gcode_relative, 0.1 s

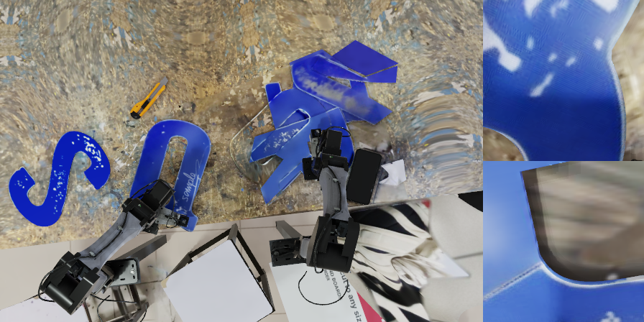R 247 -379 18, 2 0 -100, 0 -100 0, 0. L 175 135 15, -2 2 -100, -92 38 3, 77. Camera 211 -149 1422, 6 0 -100, -12 -99 -1

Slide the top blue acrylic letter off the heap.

T2 G91 G1 X0.0 Y0.0 Z0.0 A0.0 B0.0 C0.0 S78.1
